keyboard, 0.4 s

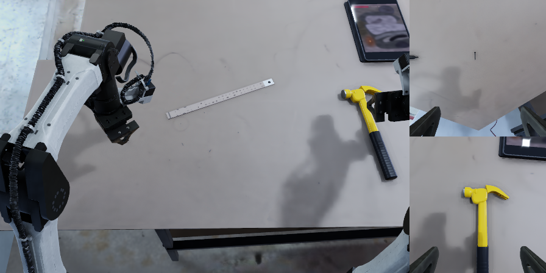R 464 738 452, -8 83 56, 99 1 14, 93. L -205 739 384, -7 100 -6, 61 0 -79, 94. Camera 874, 1 90 44, 100 -2 0

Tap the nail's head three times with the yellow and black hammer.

-
